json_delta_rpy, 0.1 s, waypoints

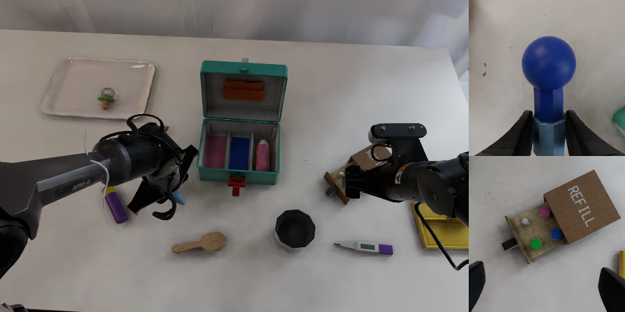R 291 -240 126, 43 2 -90, 4 -100 0, 96. L 291 159 51, 15 10 -98, 78 -62 6, 26. Camera 6 10 693, 50 2 -87, 5 -100 1

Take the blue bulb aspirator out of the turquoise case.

{"right": {"position": {"x": -0.1, "y": 0.3, "z": -0.3}, "rotation": {"roll": -0.1, "pitch": 0.0, "yaw": 0.2}, "grip": 0.97}, "left": {"position": {"x": -0.8, "y": 0.7, "z": -18.8}, "rotation": {"roll": -0.2, "pitch": 0.4, "yaw": -0.2}, "grip": 0.00}}
